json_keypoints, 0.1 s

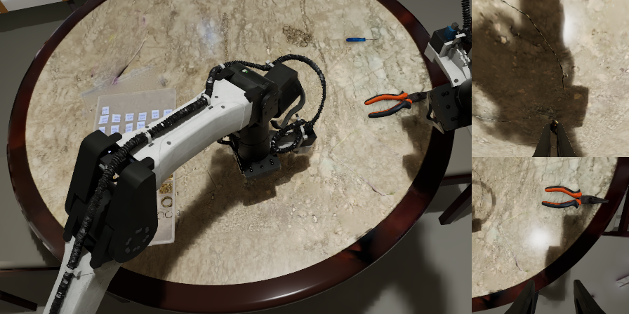R 420 -287 168, 39 14 -91, 34 -94 0, 40. L 376 22 43, 0 0 -100, -93 -36 1, 7. Camera 10 -17 727, 50 10 -86, 5 -99 -9
{"right": {"points": [373.6, -303.5, 277.1, 409.9, -258.9, 167.7, 430.3, -315.3, 167.9]}, "left": {"points": [376.5, 22.3, 162.6, 363.5, 17.2, 42.7, 388.4, 26.9, 42.5]}}

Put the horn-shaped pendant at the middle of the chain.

{"right": {"points": [373.6, -303.4, 277.4, 409.9, -258.5, 167.9, 430.5, -315.3, 168.1]}, "left": {"points": [371.2, 7.4, 168.1, 358.7, 3.5, 48.2, 380.5, 10.7, 47.9]}}
